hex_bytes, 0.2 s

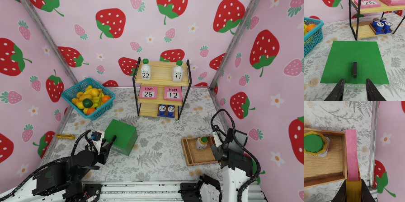R 350 646 225, 35 82 45, 90 -42 8, 17. L -218 606 236, 33 46 83, 93 -2 -36, 33. Camera 791, 0 77 63, 100 0 0

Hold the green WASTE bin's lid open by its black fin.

8078018008097FA805FFF800800800800800800A00
